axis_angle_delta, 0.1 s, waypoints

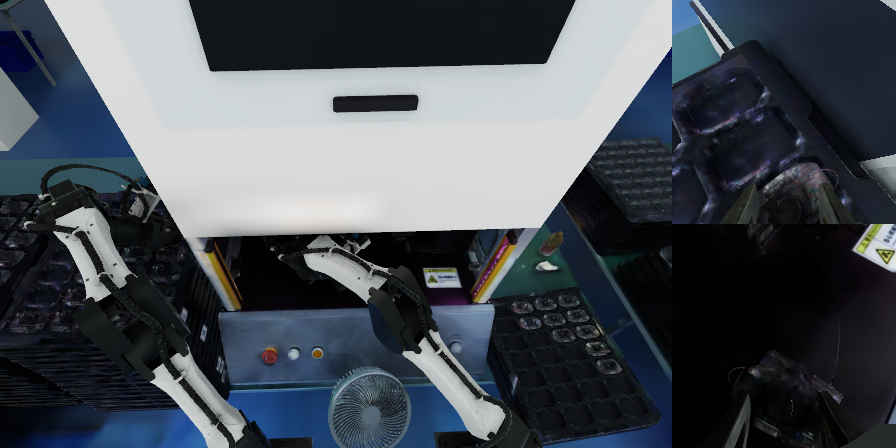R 415 18 277, 41 -60 -69, -83 -56 1, 45. L 433 432 448, 60 -45 -66, -59 -81 2, 38. Camera -65 72 1045, 63 -1 -77, -3 -100 -1

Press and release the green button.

right position: 0.1 -0.5 0.5; rotation: -0.97 -0.19 0.11 1.9; gripper: 4.6
left position: 0.0 0.0 0.0; rotation: -0.28 0.02 0.96 0.2; gripper: 3.8
